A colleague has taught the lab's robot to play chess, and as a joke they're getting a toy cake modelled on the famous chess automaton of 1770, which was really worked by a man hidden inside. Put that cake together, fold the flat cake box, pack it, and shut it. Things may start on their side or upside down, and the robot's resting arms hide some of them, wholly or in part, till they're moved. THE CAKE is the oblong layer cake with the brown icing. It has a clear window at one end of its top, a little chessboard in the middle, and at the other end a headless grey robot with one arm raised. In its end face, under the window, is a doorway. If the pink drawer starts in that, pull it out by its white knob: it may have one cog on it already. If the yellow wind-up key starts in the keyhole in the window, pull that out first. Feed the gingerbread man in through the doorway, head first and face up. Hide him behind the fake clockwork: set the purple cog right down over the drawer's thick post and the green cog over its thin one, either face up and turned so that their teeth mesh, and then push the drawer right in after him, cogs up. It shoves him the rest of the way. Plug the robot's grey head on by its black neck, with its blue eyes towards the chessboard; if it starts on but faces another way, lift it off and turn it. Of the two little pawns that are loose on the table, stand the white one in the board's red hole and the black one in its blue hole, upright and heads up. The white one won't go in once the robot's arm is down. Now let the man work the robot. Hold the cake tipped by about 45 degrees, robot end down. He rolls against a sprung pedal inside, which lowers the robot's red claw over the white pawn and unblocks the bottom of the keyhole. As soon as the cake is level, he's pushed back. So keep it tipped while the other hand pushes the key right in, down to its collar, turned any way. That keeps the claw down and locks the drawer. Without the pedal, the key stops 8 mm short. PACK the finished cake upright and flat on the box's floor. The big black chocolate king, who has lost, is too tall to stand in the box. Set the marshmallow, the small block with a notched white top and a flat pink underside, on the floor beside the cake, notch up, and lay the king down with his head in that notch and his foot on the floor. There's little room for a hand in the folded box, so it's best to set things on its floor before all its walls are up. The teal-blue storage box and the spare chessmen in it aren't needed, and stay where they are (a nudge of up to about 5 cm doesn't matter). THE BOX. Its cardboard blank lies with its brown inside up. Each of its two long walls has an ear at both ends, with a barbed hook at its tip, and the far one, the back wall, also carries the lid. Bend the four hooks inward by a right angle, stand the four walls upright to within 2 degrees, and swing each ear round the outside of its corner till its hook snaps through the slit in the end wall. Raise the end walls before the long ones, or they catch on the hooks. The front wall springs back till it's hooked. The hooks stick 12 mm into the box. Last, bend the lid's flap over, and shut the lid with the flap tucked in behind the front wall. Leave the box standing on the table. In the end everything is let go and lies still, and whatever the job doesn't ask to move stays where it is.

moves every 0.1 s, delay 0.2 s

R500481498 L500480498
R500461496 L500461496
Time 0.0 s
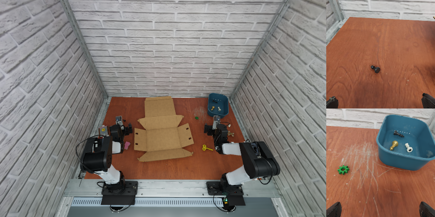C551 R593704378514541590599489490094 L429707379487540591599501514094

R500442493 L500442492
R499433494 L500434492
R498453488493498500500 L501454487492502500500
R497475483483496500500 L501475482482504499500
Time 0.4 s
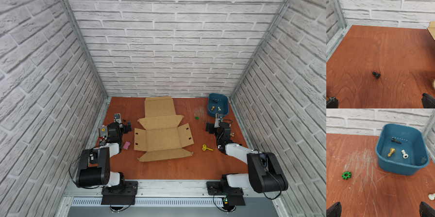C551 R593691376514538591599489489094 L429694378487537592599501514094

R496490480475494500500 L502490479474506499500
R495495478471492501500 L502496476470508499500
R495496476469491501500 L504499473468510499500
R495497473469490501500 L505499470467511499500
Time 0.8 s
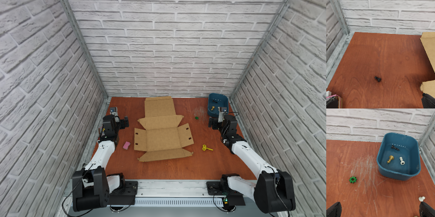C551 R592678374511547588599489494094 L429680375489546588599502512094

R494500470468490501500 L506500467467511498500
R493504468467489501500 L507502465466511498500
R493504467468490502500 L507504464468511498500
R494503469472491502500 L507503466471510498500
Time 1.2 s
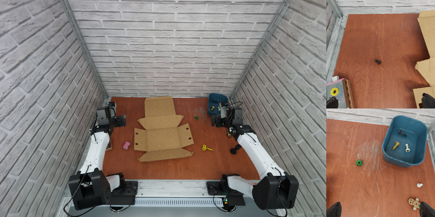C551 R591673370503567574599490504094 L428675370495568574600505503094

R495502471476492502500 L506502469475509498500
R496503477482494501500 L506502476482506498500
R496498477481493501500 L505497475481507498500
R495493476478492501500 L504492472478508498500
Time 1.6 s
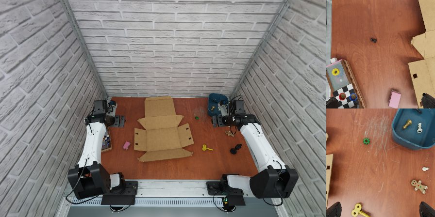C551 R590672364497583555599494514094 L429674364500584554600504494094

R496492481483494501500 L503491479483506498500
R497497483488496501500 L504496482488504498500
R498502484492497501500 L505502483492503498500
R499500490495498501500 L503500489495502498500
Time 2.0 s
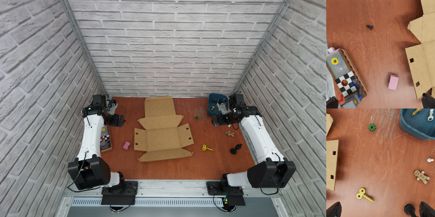C551 R589670360494591541598497520094 L429672359503591541599503488094

R499498495497498501500 L502498494497501498500
R500497497 L501497496
R500497498 L501497498
R500496498 L501496499
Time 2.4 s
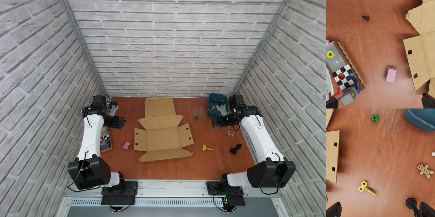C551 R589672358493593536598499521094 L429673356504593536599501487094

R500496499 L501495499
R499496499 L502495499
R499496499 L502495499
R499496499 L501495499
R499496499 L501495499
R499496499 L501495499
R500496499 L501495499
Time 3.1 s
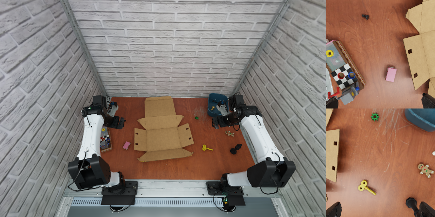C551 R589672357493593536598499521094 L429673356504594535599501487094

R500498499 L501495499
L502496499
L502498499
hold
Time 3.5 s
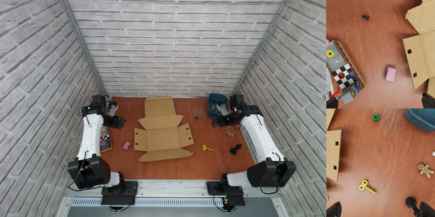C551 R589671357492593536598499522094 L429672356504594535599500487094

hold
hold
hold
L491510501496497500500
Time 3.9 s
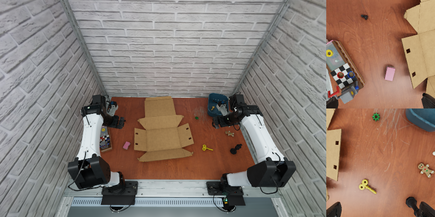C551 R589671357492593535598500522094 L430672356505594535599500486094

L481520501492493500500
L472530501487489499500
L469534500485487499500
L475525499488489501500
L475524498488488501500
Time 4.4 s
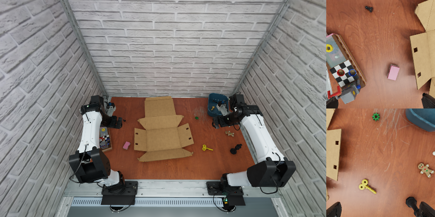C551 R589671357492593535598500522094 L424678357505596526600497493094

L473524498488487502500
L475521498489488502500
L473526496487487501500
L472527496486486501500
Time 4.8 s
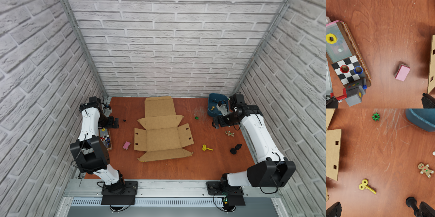C551 R589671357492593535598500522094 L417687358504599515600495504094

L475523497488488502500
L474526495486487501500
L474526494485487501500
L477521494487488501500
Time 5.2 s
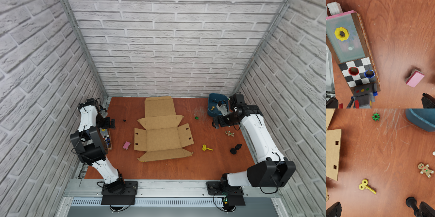C551 R589671357492593535598500522094 L409695359504600504599496516094

L479522492487489501495
L484518490487490501495
L484516492488491502500
L489511491490493502500
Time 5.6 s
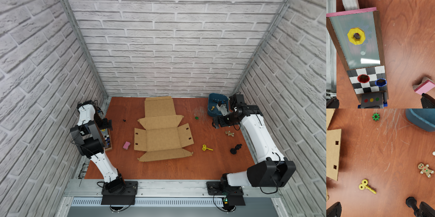C551 R589671357492593535598500522094 L402702360505600494596497527091

L494511489492495501500
L497511490493496501500
L497512491494497501500
L497515491494497501500
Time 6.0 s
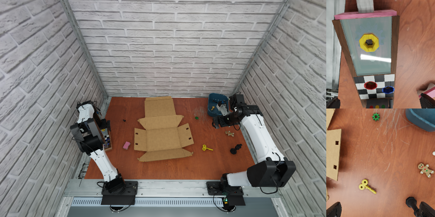C551 R589671357492593535598500522094 L399706360505599489595499532089

L496515491494497501500
L496515491495497501500
L497517490494497501500
L498515490494498501500
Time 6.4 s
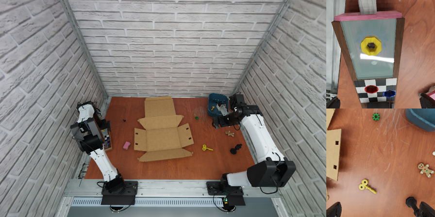C551 R589671357492593535598500522094 L398708360505599488594499533089

L499513490494498501500
L499510490494498501500
L500509490495498501500
L500509489495498501500
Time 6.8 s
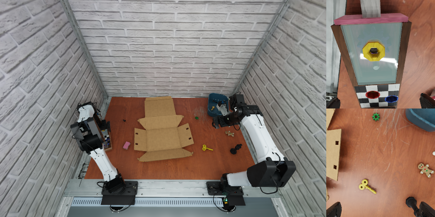C551 R589671357492593535598500522094 L397710361505599488594499533089

L500508489495498501500
L500508489494498501500
L500507490495498501500
L500507490495498501500
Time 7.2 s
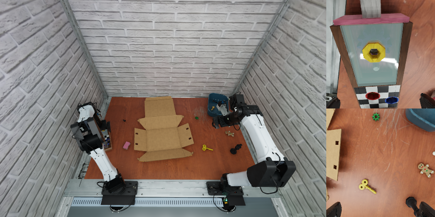C551 R589671357492593535598500522094 L397710360505599488594499533089

L500507490495498501500
L500507490495498501500
L500507490495499501500
L500506491495499501500
L500504493496499501500
L500503495497499500500
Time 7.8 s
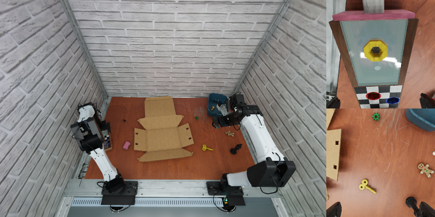C551 R589671357492593535598500522094 L397711359505599486594500534089

L501503495
L501503495
L501503495
L501503495
L501503495
L501503495
L501502496
L501501497
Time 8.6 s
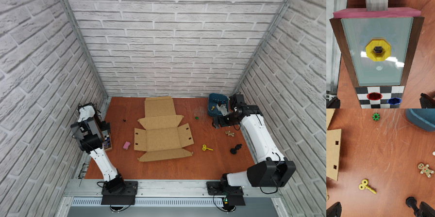C551 R589671357492593535598500522094 L397711359504599485594501535089

L501500498
L501500498
L501499498
L501509497
L503527494
L503534493
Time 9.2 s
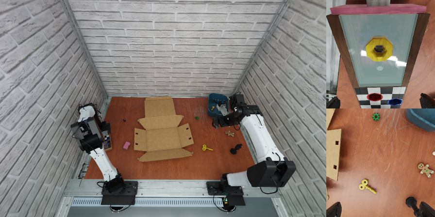C551 R589671357492593535598500522094 L397712358505598483594501535089

L500525499
L495510508504500502500
L494502509504500502500
L496501506503500501500
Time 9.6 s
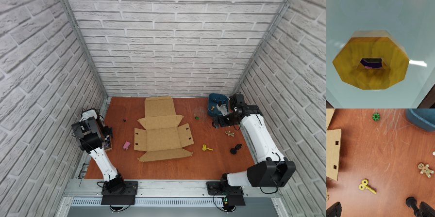C551 R589671357492593535598500522094 L399721354506598480594501535089

L497500505
L498500505
L498499505
L498499505
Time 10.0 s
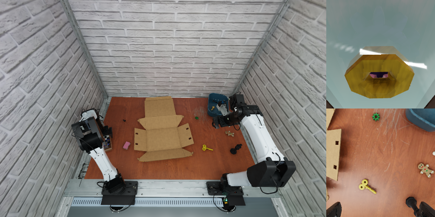C551 R589671357492593535598500522094 L399721355506598481593501536089

L498499505
L498499504
L498499505
L498499505
L499499505
L498499505
L498499505
L499499505
L499499505
L499499505
L498499505
L499499505
L499499504
L499499504
L499499504
L499499504
L499499504
L499499504
L499499503
L499499503
L499499503
L499499503
L499499503
L500499503
L499499503
L499499502
L499499502
L500499502
L499499502
L499499502
L499499502
L500499502
L500499502
L499499502
L499499502
L500499502
L500499502
L499499502
L499499502
L499499502
L500499502
L500499502
hold
L499499502
L499499501
L499499501
L499499502
L500499502
L499499501501501501491
L499499501501501501491
L500499501501501500482
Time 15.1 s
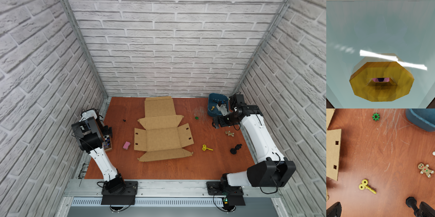C551 R589671357492593535598500522094 L398721356505598483593501536085

L501499500500501500482
L501499500500501500482
L500498500500501500489
L501498500500501500491
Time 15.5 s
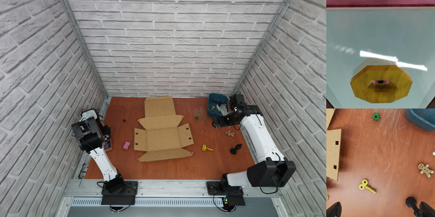C551 R589671357492593535598500522094 L398721356505598483593501536068

L501498500500501500491
hold
hold
hold
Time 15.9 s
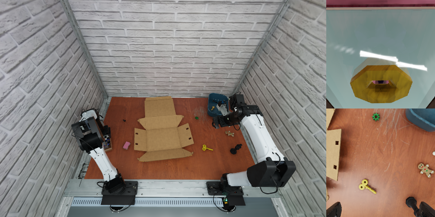C551 R589671357492593535598500522094 L398721356505598483593501536068

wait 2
L501490500
L501481500
L500473499
L500466499
L503462498
L507460496500501500490
L520458496500508500490
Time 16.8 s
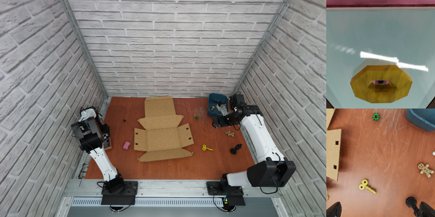C551 R589671357492593535598500522094 L397717357505598483594501535068

L531457497500514500490
L542458500501520501490
L546462501502523501490
L534469499502517501490
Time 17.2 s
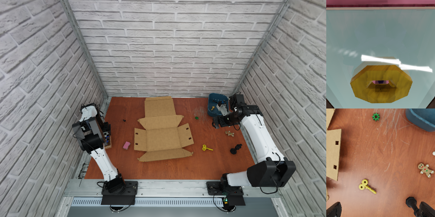C551 R589671357492593535598500522094 L402711357504598481596501527068

L532475496501517501490
L534479494500518501490
L528482493500515501490
L534481494500518501490
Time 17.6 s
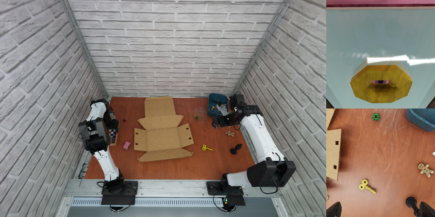C551 R589671357492593535598500522094 L415705360500598483600500505068

L537481495500519501490
L528482494500515501490
L532483494501517501490
L534483495501519501490
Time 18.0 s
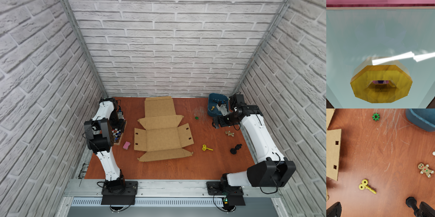C551 R589671357492593535598500522094 L426704361497598482599501486068

L526483494501515501490
L531483495501517501490
L533483496501519500490
L526483496502515501490
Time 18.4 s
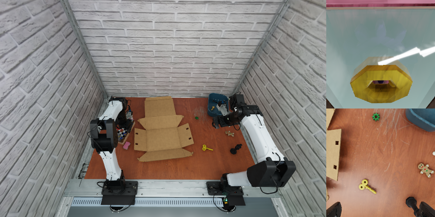C551 R589671357492593535598500522094 L437703362494598483594500467068

L530484499502517500490
L533484501503519500490
L525484501503515501490
L530487502502517501490
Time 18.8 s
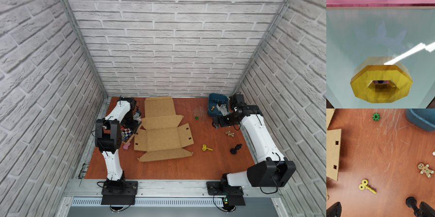C551 R589671357492593535598500522094 L447702362491598484587500450068

L532490502501519501490
L525492502501515501490
L530496501500517501490
L532498501499519501490
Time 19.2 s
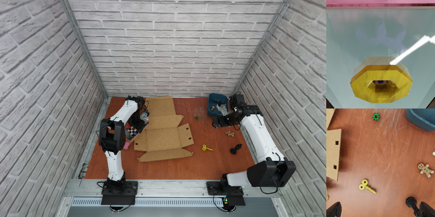C551 R589671357492593535598500522094 L458700363489599488575501434068

L525497503500516502490
L530497503500518501490
L532497503500519501490
L525496503501515502490
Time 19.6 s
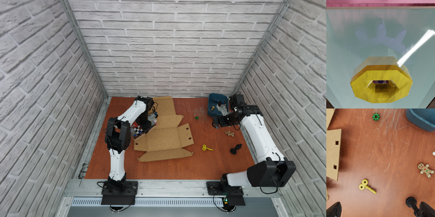C551 R589671357492593535598500522094 L469702364487599490560500420068

L530499502501518501490
L532500502500519502490
L525499504501516502490
L529501504501518501490
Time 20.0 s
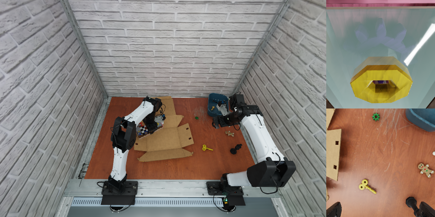C551 R589671357492593535598500522094 L479703365485599492546500411068

L529502502501518501490
L525501505501516501490
L524504504501515501490
L519506503501513501490
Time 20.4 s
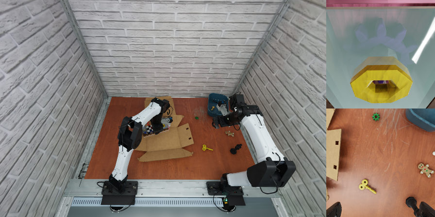C551 R589671357492593535598500522094 L489705366484599495528500404068

L516505503501511501490
L512502504502508501490
L509502505503505500490
L505502505503503500490
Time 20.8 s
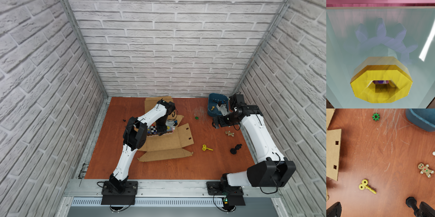C551 R589671357492593535598500522094 L495709366483598496516499401068

L503503504503502500490
L502506503
L501508501
L501510500
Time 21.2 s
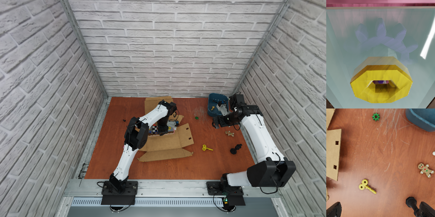C551 R589671357492593535598500522094 L497711367484599498512500401068

L501509499
L501506499
L501503499
hold
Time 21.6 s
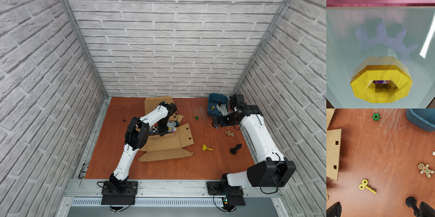C551 R589671357492593535598500522094 L497714367484599498512500401068

hold
hold
hold
hold
hold
